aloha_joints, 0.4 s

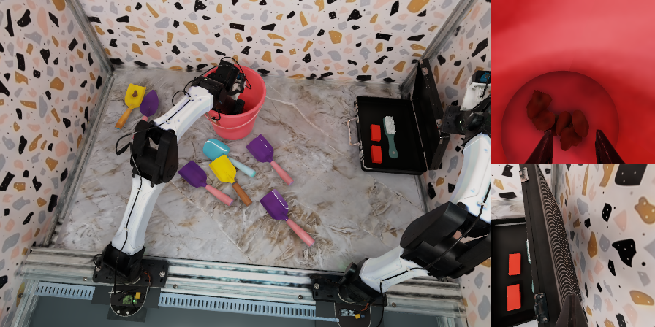R joints -29 98 96 -41 -3 -20, 415 -540 270, 67 -31 -67, -24 -95 20, 0. L joints -24 144 129 -50 7 -3, 538 60 60, 37 -28 -89, -39 -91 12, 34. Camera -90 -10 891, 46 2 -89, 8 -100 2
[-0.410, 2.516, 2.253, -0.870, 0.115, -0.046, 0.36, -0.512, 1.711, 1.670, -0.715, -0.058, -0.357, 0.00]

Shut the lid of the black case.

[-0.413, 2.457, 2.342, -0.983, 0.095, -0.039, 0.37, -0.503, 1.736, 1.544, -0.526, -0.051, -0.338, 0.00]
